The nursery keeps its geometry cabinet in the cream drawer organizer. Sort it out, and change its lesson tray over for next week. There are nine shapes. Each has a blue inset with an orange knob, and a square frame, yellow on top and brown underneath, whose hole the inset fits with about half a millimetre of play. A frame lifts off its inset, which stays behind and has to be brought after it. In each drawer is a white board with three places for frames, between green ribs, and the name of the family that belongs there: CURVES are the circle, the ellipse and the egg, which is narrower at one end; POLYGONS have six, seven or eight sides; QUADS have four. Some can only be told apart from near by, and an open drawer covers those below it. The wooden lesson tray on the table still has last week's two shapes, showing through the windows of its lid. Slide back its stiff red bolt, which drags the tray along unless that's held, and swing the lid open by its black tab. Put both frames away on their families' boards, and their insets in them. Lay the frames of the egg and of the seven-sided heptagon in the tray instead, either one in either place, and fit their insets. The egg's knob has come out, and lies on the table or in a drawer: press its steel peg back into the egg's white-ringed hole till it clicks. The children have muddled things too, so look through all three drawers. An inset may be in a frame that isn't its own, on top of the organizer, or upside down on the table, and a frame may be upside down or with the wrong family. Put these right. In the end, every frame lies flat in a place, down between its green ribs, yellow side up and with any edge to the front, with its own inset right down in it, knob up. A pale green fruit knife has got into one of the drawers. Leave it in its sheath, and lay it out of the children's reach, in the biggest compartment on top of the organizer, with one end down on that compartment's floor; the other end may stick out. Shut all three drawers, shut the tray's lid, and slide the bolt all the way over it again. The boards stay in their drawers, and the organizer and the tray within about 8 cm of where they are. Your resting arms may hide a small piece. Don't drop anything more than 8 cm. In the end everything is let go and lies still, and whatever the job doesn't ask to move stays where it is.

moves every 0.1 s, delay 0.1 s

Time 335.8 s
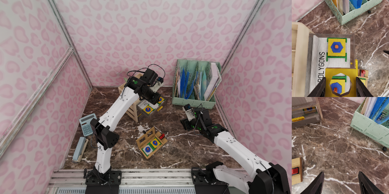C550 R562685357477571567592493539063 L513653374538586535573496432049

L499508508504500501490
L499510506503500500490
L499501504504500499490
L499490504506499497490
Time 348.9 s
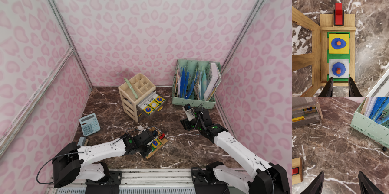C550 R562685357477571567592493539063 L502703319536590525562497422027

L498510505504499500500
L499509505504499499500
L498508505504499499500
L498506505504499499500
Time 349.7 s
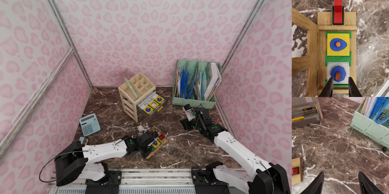C550 R562685357477571567592493539063 L502707319537589526562497422027

L496501504504499500500
L497500503503499500500
L499498503
L501496503
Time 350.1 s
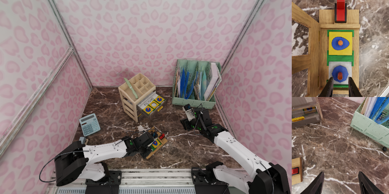C550 R562685357477571567592493539063 L501709319536589528563499422027

L501496501
L500497500
hold
hold
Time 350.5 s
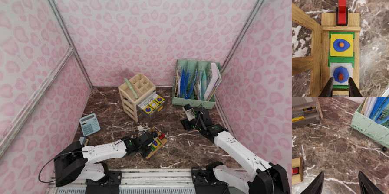C550 R562685357477571567592493539063 L502708320537588529563500423027

hold
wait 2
L499506499
L499510499
L500513499
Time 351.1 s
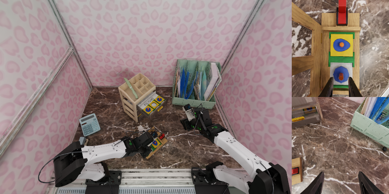C550 R562685357477571567592493539063 L501708320536588529563500423027

L501513500
L502510501
L503510501
L503509501
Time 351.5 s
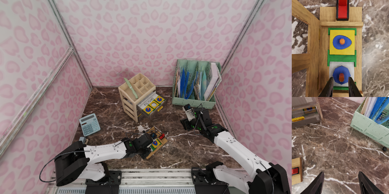C550 R562685357477571567592493539063 L501711320536588529563500423027

L502510501
L502509501
L502507501
L502506501
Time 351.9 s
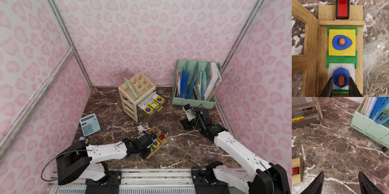C550 R562685357477571567592493539063 L501713320537588530563500423027

L501505500
L500505500
L500505500
L500504500
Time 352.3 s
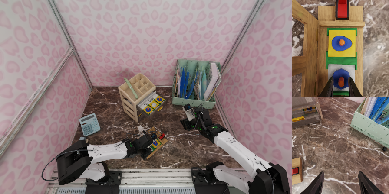C550 R562685357477571567592493539063 L501713320537588530563499423027

L500504500499501501488
L500502500499501500488
L501501500499501500493
hold
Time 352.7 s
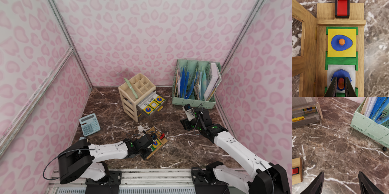C550 R562685357477571567592493539063 L501714320536588529563500423015

hold
hold
L501499500500500500485
L500499500500500500485
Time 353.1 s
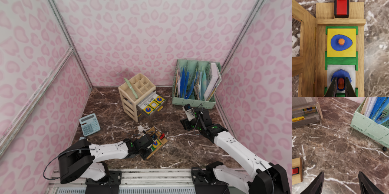C550 R562685357477571567592493539063 L501715320536589529563500422011

L500499500500500500493
L500499500500500500493
L500499500500500500493
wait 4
L500496500501500499493
L500493500501500498493
L500482500
L500472500
L501467500
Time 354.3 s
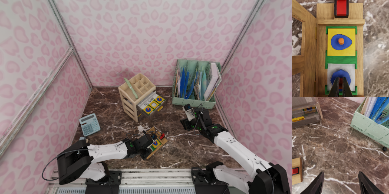C550 R562685357477571567592493539063 L501713319537588529563500422008

L502467500
L502473498499501500493
L503477496498502501493
L510469496497504501493
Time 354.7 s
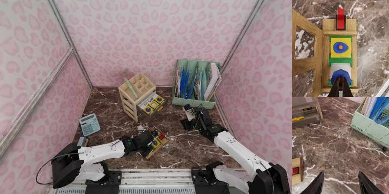C550 R562685357477571567592493539063 L502703320539587530563499422008

L517460497496505500493
L520448503496505500493
L518444507495505501493
L509445512495503503493
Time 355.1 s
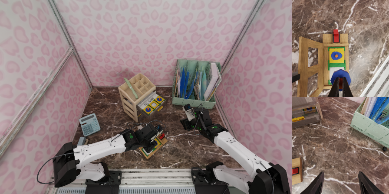C550 R562685357477571567592493539063 L508690322542586528560497420008

L501446516496501503493
L492449521497499504493
L487452523497498505493
L483455527498496505493
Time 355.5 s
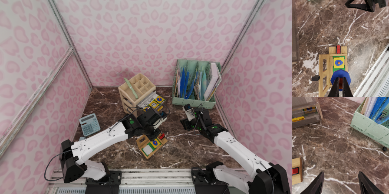C550 R562685357477571567592493539063 L513667331544585528560495420008

L480457529498495505493
L477461533499494505493
L475464537499493506493
L478476537499494506493
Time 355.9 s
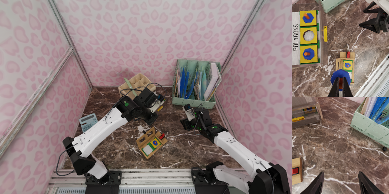C550 R562685357477571567592493539063 L509649344541585533567497426008

L482486535498495506493
L484493532498496506493
L492501534497497505493
L498507536498498504493
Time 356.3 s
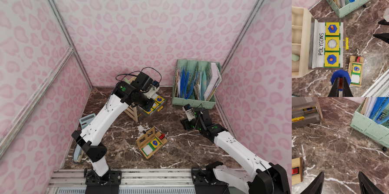C550 R562685357477571567592493539063 L504641358535586538573500431008

L503513537497499504493
L511521534497500503493
L516526531497502502493
L518527525497502501493
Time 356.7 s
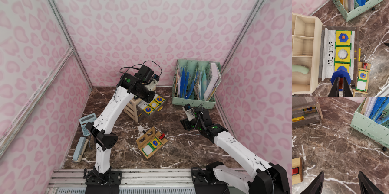C550 R562685357477571567592493539063 L505645371532587538574502433008

L520526520497503500493
L520523516499503499493
L517516510500503498493
L513516507
